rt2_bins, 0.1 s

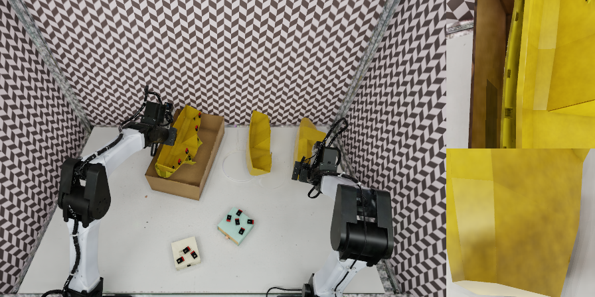R 435 -376 74, 66 -8 -75, -19 -98 -6, 94. L 567 155 137, 66 -11 -74, -24 -97 -6, 21. Camera -117 -60 870, 64 1 -77, 0 -100 0

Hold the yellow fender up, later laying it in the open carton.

0 134 127 121 129 128 129 1 123 129 131 128 129 128 195
